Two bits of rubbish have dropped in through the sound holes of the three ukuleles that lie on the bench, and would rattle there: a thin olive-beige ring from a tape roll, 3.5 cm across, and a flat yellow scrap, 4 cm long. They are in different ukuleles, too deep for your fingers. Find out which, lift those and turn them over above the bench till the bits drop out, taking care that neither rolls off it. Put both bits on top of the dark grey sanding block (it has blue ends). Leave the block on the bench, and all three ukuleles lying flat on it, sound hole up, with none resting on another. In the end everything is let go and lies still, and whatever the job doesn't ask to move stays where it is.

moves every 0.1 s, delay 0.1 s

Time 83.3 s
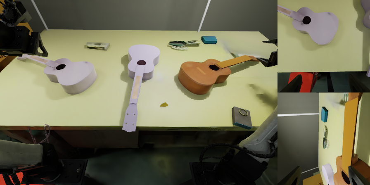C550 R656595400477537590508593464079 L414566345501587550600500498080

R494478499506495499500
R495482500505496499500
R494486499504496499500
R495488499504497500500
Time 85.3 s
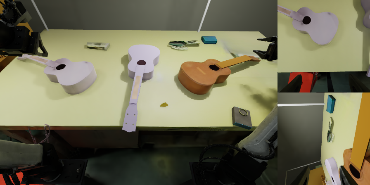C550 R643589403467534588507594467050 L414566345501587550600500498080

R416518519477499508500
R422525508474502506500
R425531501471503505500
R425533493470504503500
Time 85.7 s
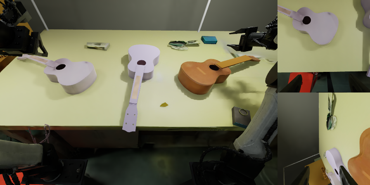C550 R613587412458543580507589455050 L414566345501587550600501498080

R424533488470504501500
R424534479470504498500
R426535473470504496500
R430537465469504494500
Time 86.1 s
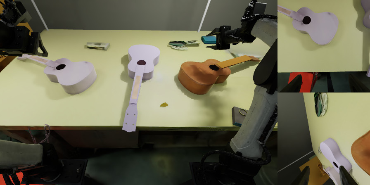C550 R586591411455559568509578438050 L414566345501587550600501498080

R433539460469504491500
R438541451468504488500
R442543444468504485500
R449543435469504482500
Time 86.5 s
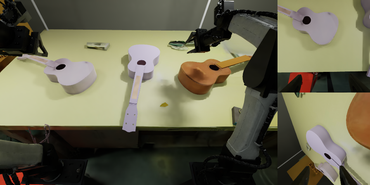C550 R560595402457574552517563424050 L414566345501587550600501498080

R456543429470504478500
R465542422471503474500
R472541419473502471500
R485541415475502465500
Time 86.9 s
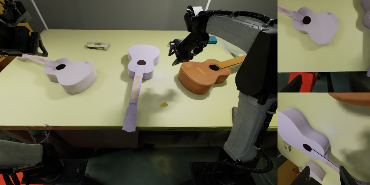C550 R537604382470591530531539414050 L414566345501587550600501498080

R496539413478501461500
R510538411480498456500
R520536410483496453500
R526541431488497460500
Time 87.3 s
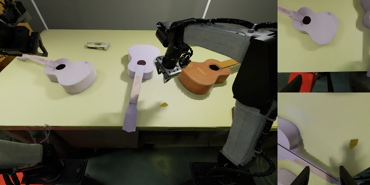C550 R528612361493598516545518412050 L414566345501587550600501498080

R528545453493499468500
R528539476495502479500
R524531491498504487500
R517519498499503490500
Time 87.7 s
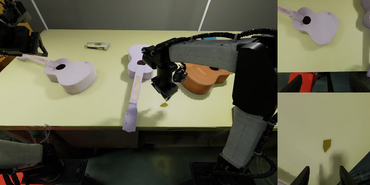C550 R530623346514599508551500414050 L414566345501587550600501498080

R516514497499503490500
R516511496498503490500
R518511494497503489500
R518511493497502489500
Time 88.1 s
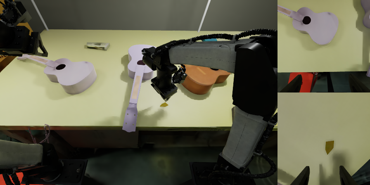C550 R529625347512599510551503414050 L414566345501587550600501498080

R519511493496502489500
R519512492496502489500
R519512492496502489500
R518511492496502489500
R519512491496502488500
R519511491496502488500
R519511491496502488500
R519511491496502488500
R500500500500500500500
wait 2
R502500498
